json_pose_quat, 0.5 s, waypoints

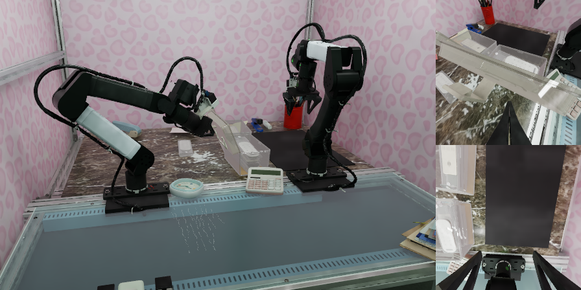R 189 -309 194, 23 2 -97, 7 -100 0, 80. L 118 41 154, 41 -73 -55, -87 -48 -1, 0. Camera -1050 275 520, 92 -20 -32, -21 -98 0
{"right": {"position": [0.189, -0.309, 0.194], "rotation": [0.004, -0.993, -0.036, -0.117], "gripper": 0.080}, "left": {"position": [0.118, 0.041, 0.154], "rotation": [0.238, 0.758, -0.448, 0.410], "gripper": 0.000}}

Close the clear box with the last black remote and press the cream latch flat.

{"right": {"rotation": [0.003, -0.992, -0.037, -0.117]}, "left": {"position": [0.128, -0.049, 0.183], "rotation": [0.199, 0.791, -0.467, 0.341]}}
